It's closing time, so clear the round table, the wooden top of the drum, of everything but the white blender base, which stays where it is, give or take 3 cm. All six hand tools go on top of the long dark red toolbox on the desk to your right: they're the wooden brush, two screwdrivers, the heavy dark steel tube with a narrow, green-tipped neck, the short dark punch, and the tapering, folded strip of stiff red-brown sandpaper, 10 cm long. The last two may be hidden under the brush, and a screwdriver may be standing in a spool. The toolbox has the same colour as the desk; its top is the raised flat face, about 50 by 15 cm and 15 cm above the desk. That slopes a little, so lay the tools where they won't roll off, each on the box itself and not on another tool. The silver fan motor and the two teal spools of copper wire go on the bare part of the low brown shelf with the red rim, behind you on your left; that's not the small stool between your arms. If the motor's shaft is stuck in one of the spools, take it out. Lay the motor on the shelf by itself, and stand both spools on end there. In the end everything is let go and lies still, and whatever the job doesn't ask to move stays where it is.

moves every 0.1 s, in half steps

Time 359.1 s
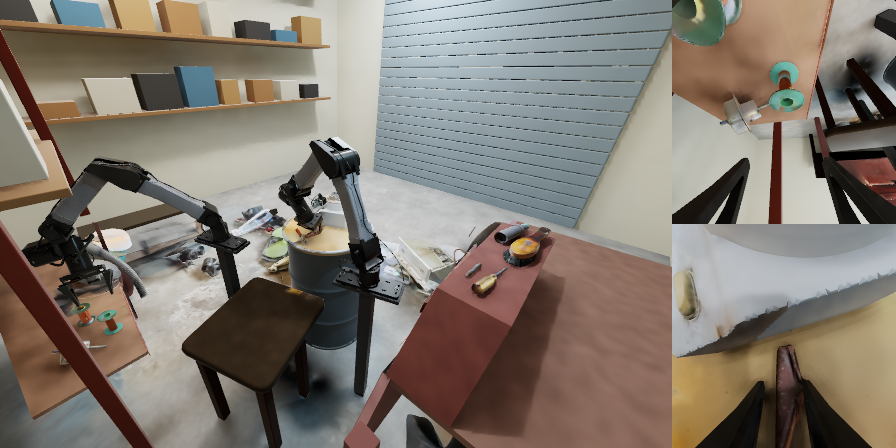C529 R480647499529586541580502440033 L310660410533587463577498564080

R511508493496500500460
R507508490494498500477
R507508488494498500478
R507508488494500500478
R507508488494500500478
R503498484
R499490480
R498470478
R498450478
R500424478
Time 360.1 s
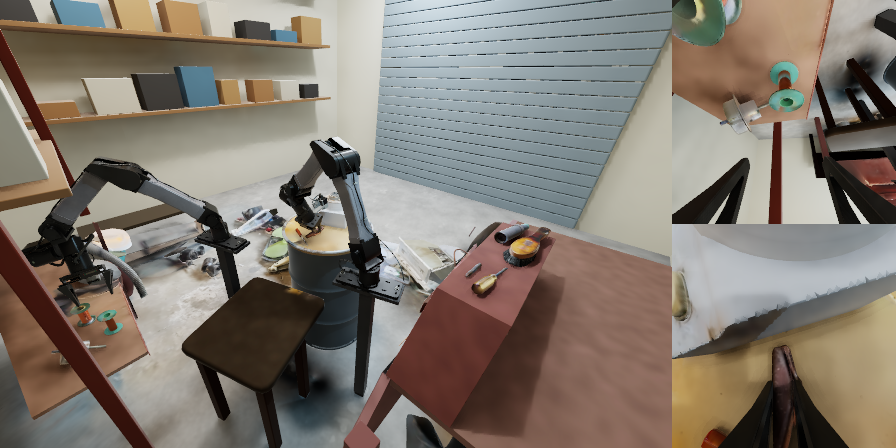C529 R482647497531587539580498440022 L310660410533587463577498564080

R495398486
R486404495502500506490
R486426497503500508490
R491454491
R493466489
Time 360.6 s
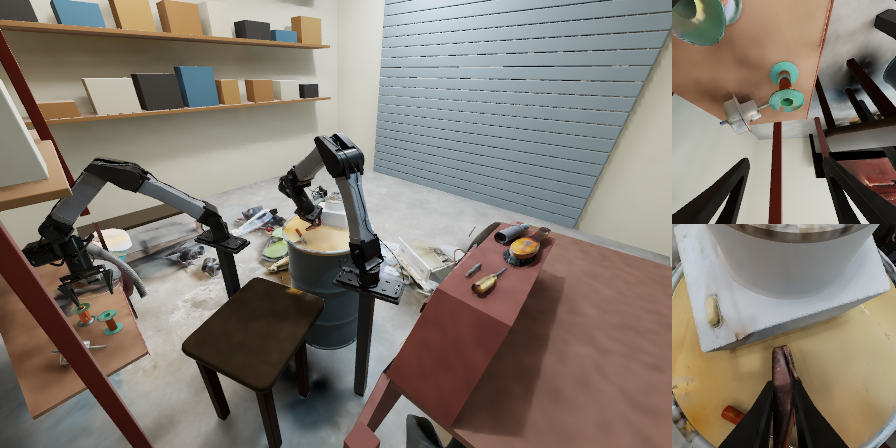C529 R482638497531587538580498440022 L310660410533587463577498564080

R490466493
R488466495504500504490
R488468497504500506490
R488474501506502506490
R494484502
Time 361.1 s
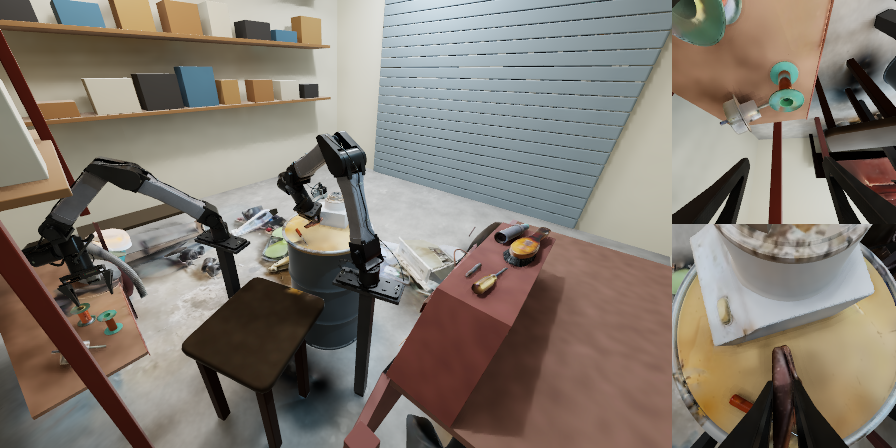C529 R481634496529587539580500440022 L310660410533587463577498564080

R498496500
hold
hold
hold
hold
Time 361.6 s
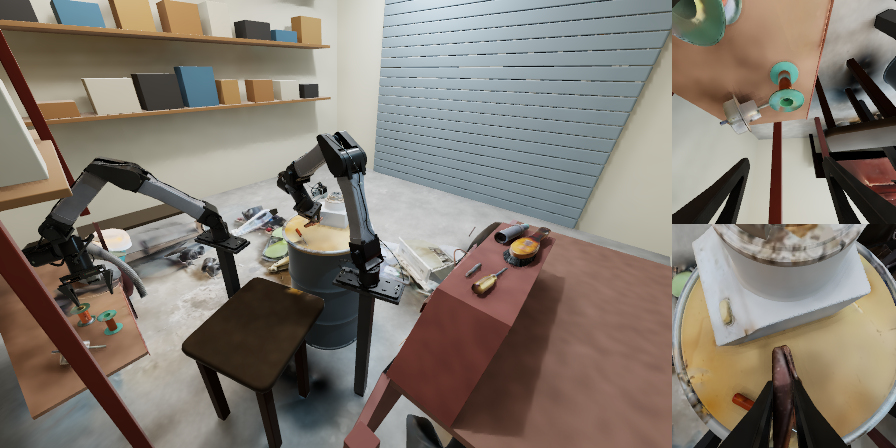C529 R481634496529587539580501440022 L310660410533587463577498564080

R525468492
R551436484
R574426475
R593440466496500496490
R597472461489498491490
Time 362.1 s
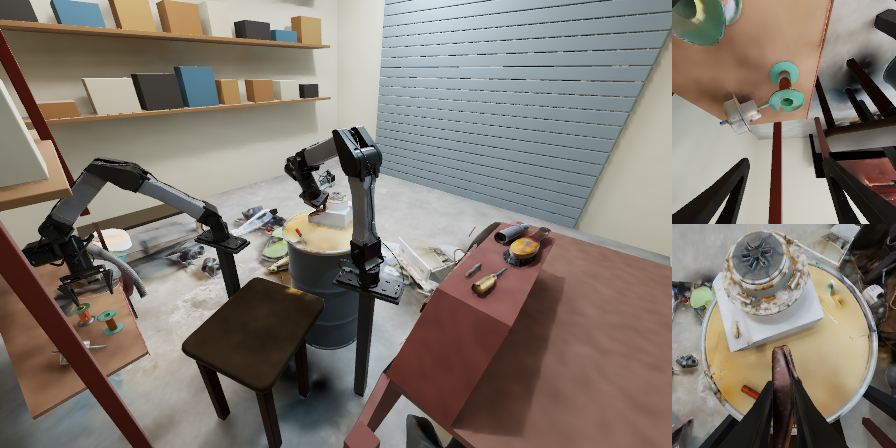C529 R489620494526586543578508438022 L310660410533587463577498564080

R595496457485496489490
R593502458487496491490
R591500460489494491490
R589496462490494493490
R589498464490494493490
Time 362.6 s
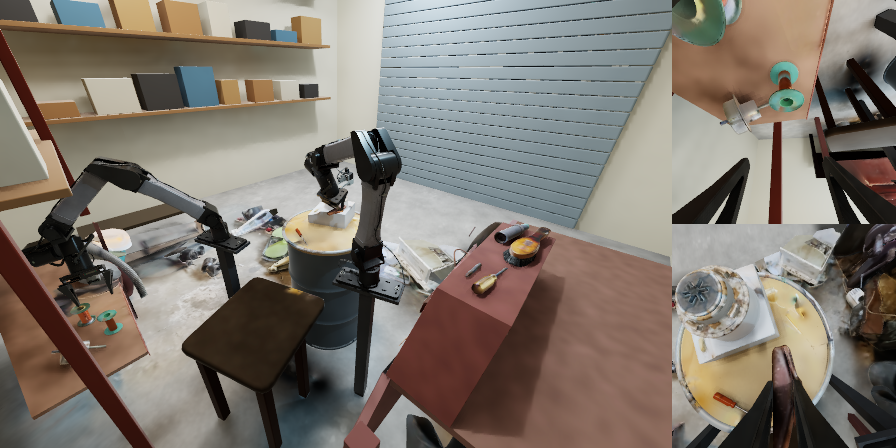C529 R506616487528587541576506436022 L310660410533587463577498564080

R587500464490492495490
R585502464490492495490
R585502464490490495490
R581502464490490495490
R581502464488490495490
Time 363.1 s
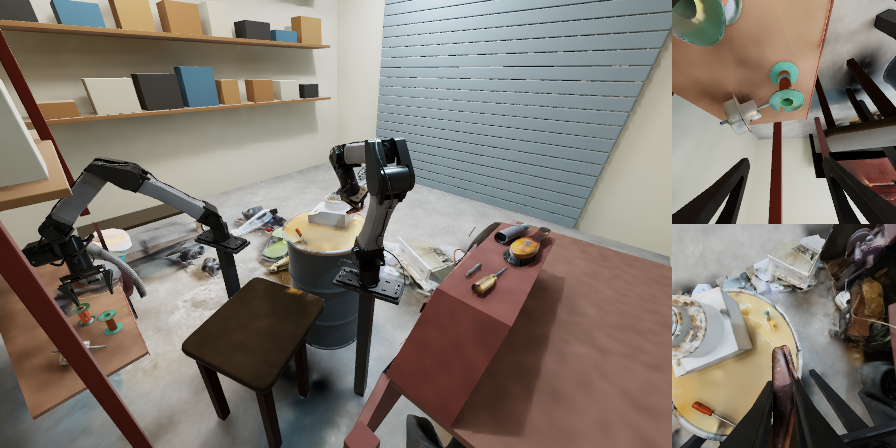C529 R524612481529587540574506434022 L310660410533587463577498564080

R579502465488488495490
R574504467488488497490
R575506465490488497490
R572504467490486499490
R570504469490486499490
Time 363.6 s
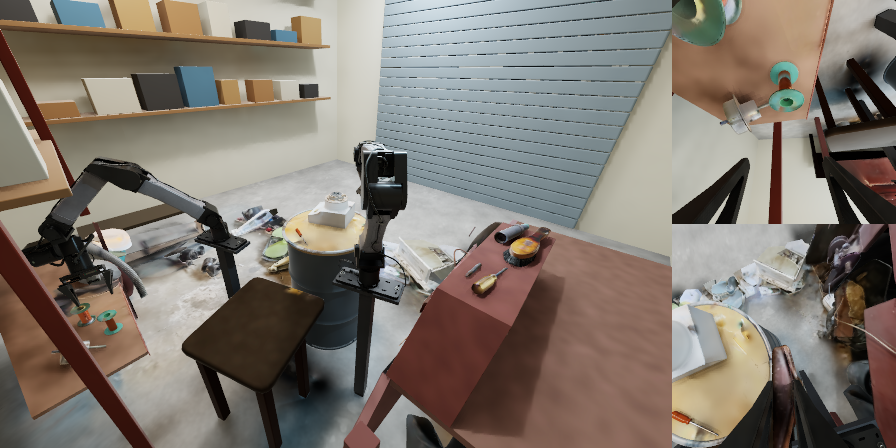C529 R541608473531588537572504431022 L310660410533587463577498564080

R568504471490484499490
R566502471492482499490
R564500472494482500490
R564496470496482502490
R562494470496480502490
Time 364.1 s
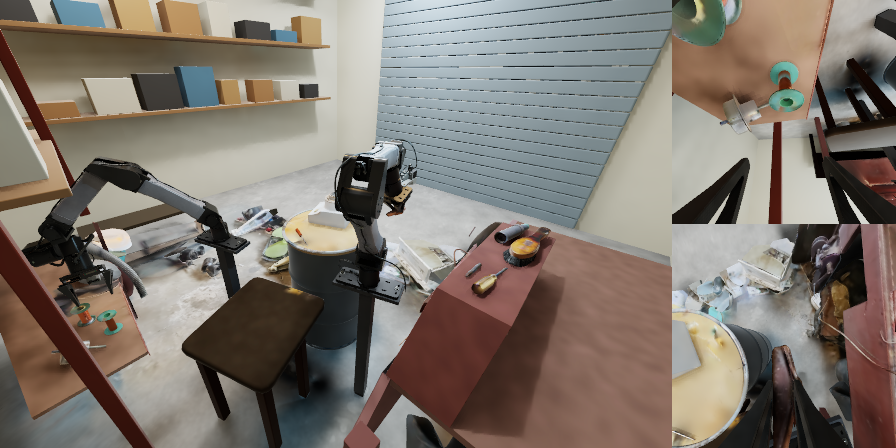C529 R556607465532589533570501429022 L310660410533587463577498564080

R560488472500480502490
R558480472502478500490
R558474472504478498490
R556474470504478498490
R555476466504480498490
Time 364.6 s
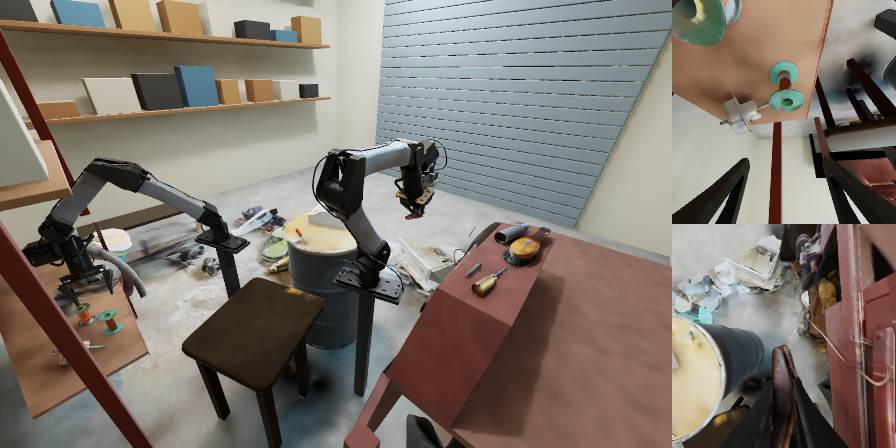C529 R570604453531590530569500428022 L310660410533587463577498564080

R553480462504480500490
R551482459504480500490
R547482455504478500490
R545480453506478498490
R542480451506478498490
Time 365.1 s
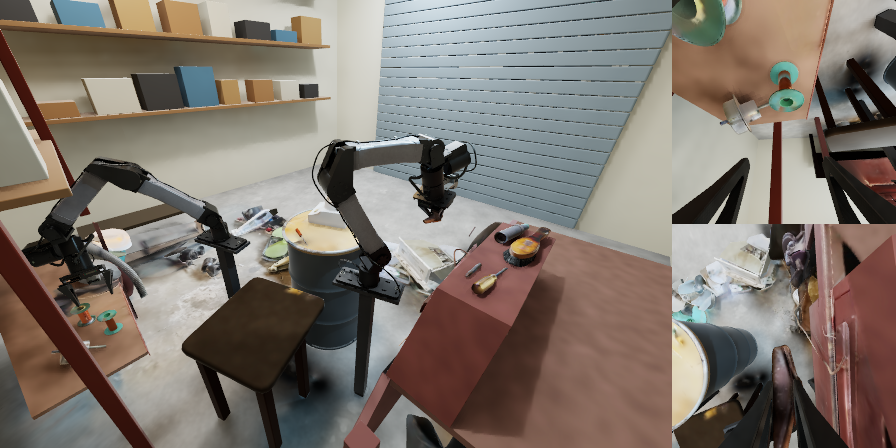C529 R580600439530591529568501427022 L310660410533587463577498564080

R542480451506478498490
R542482449506478498490
R542482449506480498490
R542484447506480498490
R544482445506482498490
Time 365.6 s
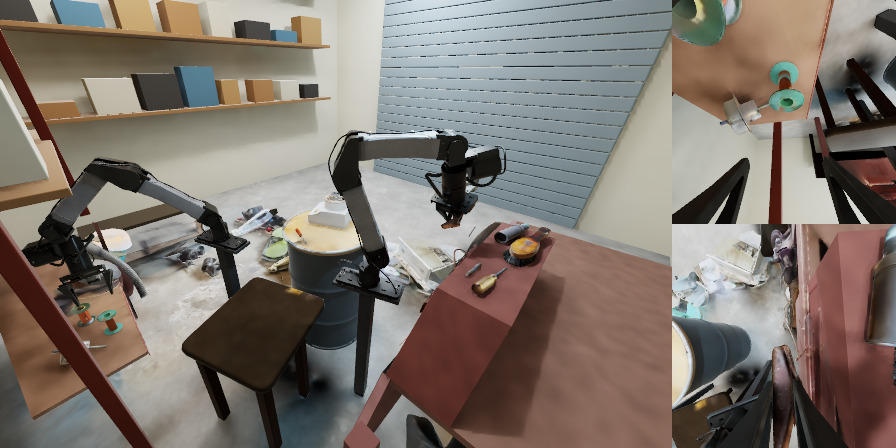C529 R588596424529592528568501427022 L310660410533587463577498564080

R544484445508482499490
R544486443508484497490
R542488441508484499490
R542488443508484499490
R542502445508486499490
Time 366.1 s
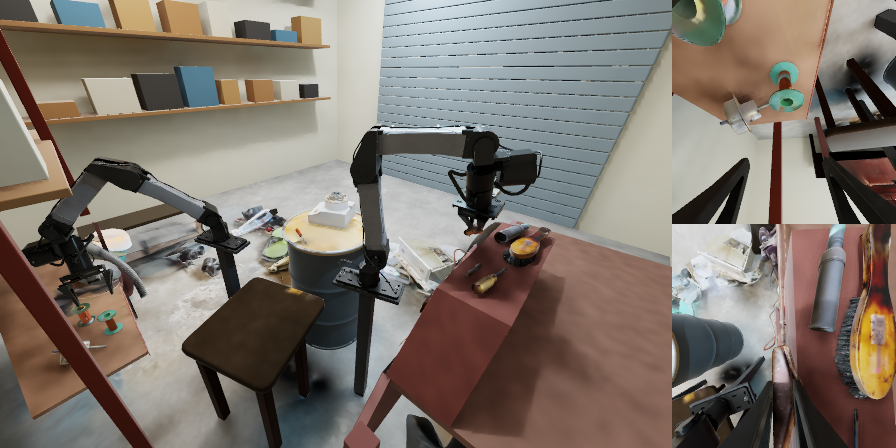C529 R595592410529592527569500427022 L310660410533587463577498564080

R537516452510486499490
R531526460510488499490
R530524468510488497490
R527516482510490495490
R525518492511490493490
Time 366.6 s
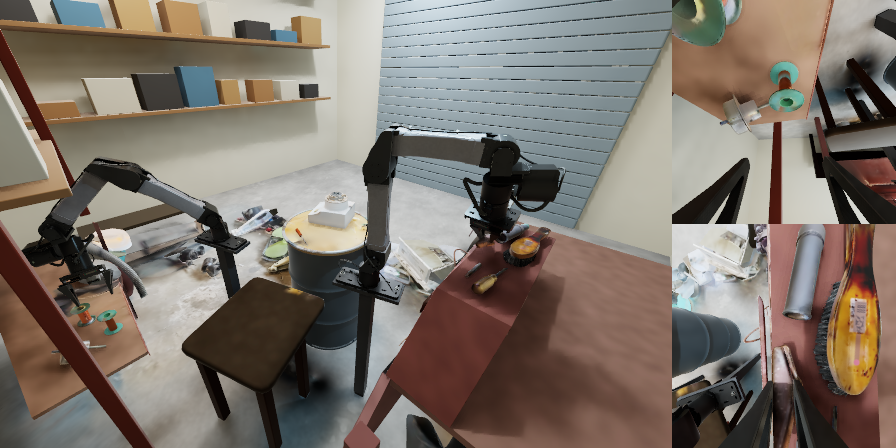C529 R599595401526592528570502429022 L310660410533587463577498564080

R522522496511492493490
R522526498509492493490
R522532496508494495490
R522538498510494495490
R522538496510494495490
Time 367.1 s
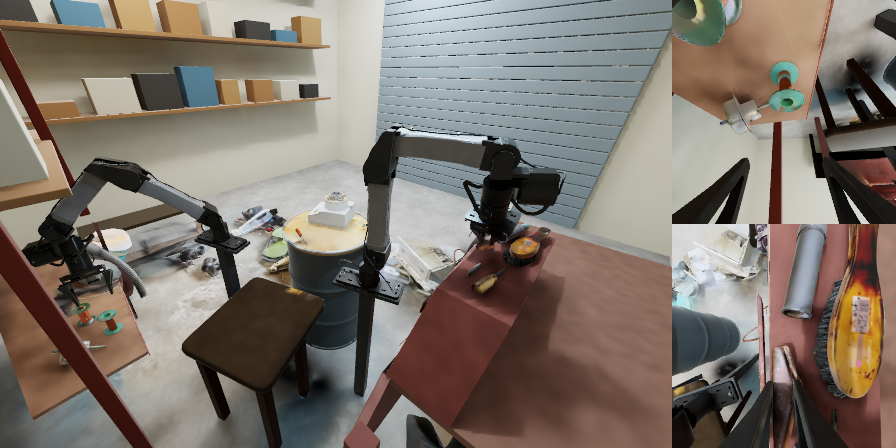C529 R599597400526592528571502430022 L310660410533587463577498564080

R522540496510494495490
R522536496510494495490
R522530500510494495490
R522524500510494495490
R520522501510496495490
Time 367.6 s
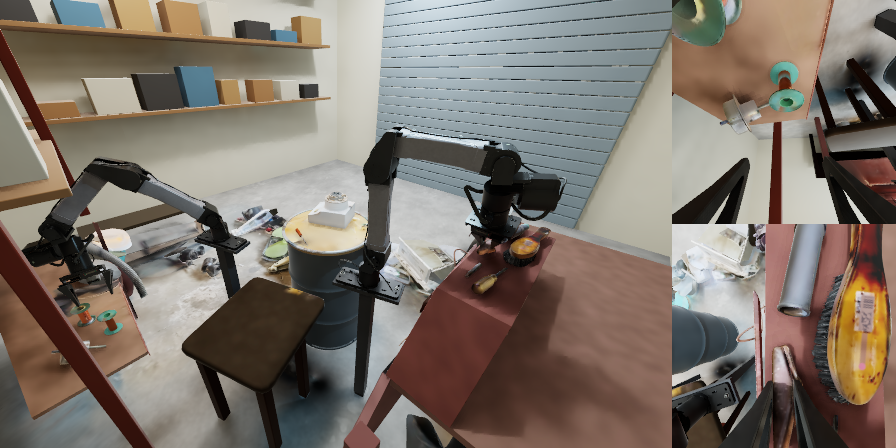C529 R600599399526592528571501430022 L310660410533587463577498564080

R518522501510496497490
R518522501510496497490
R516518503508496497490
R510510503506496496490
R506502502
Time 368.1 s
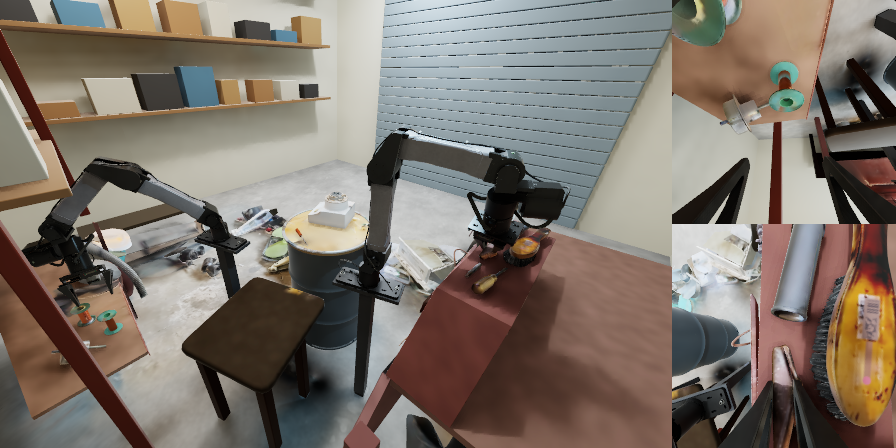C529 R602602399527591532572503431022 L310660410533587463577498564080

hold
hold
hold
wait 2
R498500500498502502514
R498500500498502502513
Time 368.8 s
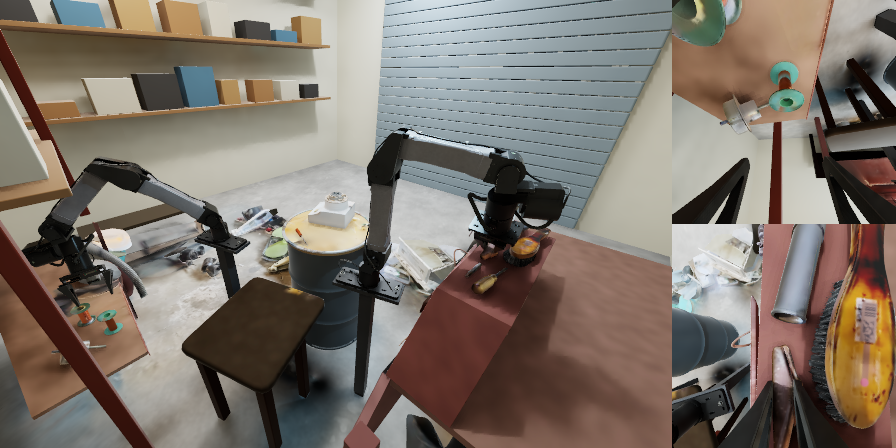C529 R602602399527590534573503432028 L310660410533587463577498564080

R498500500498502500511
hold
hold
hold
R491466513498498500500
R484438527498494500500
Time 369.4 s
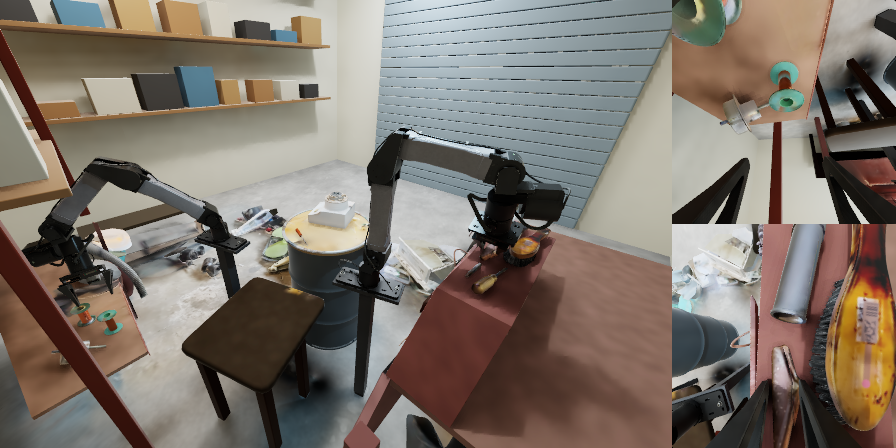C529 R603601400528590534573503432034 L310660410533587463577498564080

R470432552498490500500
R457438573498486502500
R444458578500486506500
R440478578499488508500
R439496576499488508500
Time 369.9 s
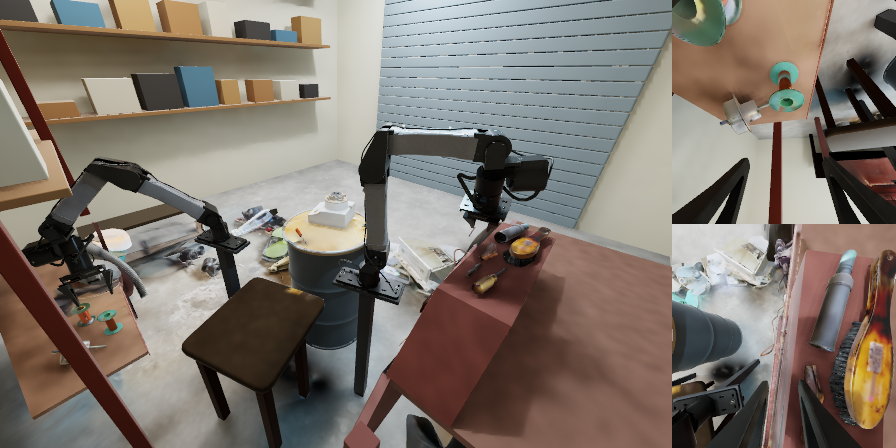C529 R598593413526590536581500441034 L310660410533587463577498564080

R437508576497488510500
R441512574497488508500
R447514570496490506500
R453516565496492504500
R459514565496492500500
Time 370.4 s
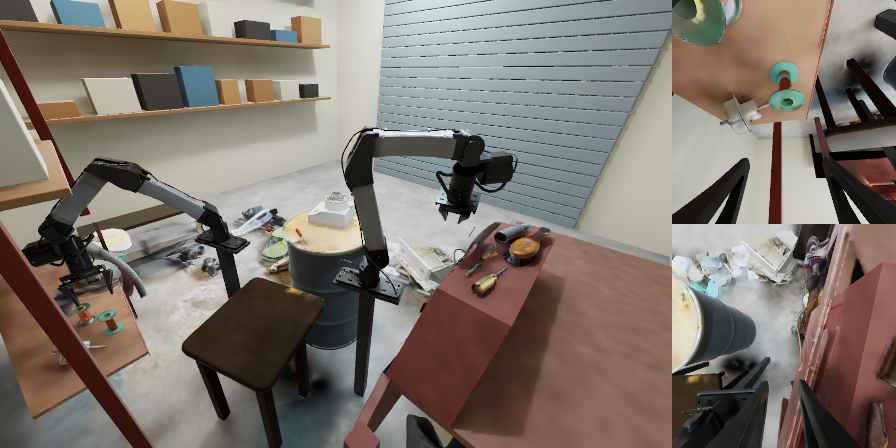C529 R586597430516591539588505452034 L310660410533587463577498564080

R465514566494492496500
R469514564494492496500
R469512564496492496500
R470512562496494496500
R470514560496494494500
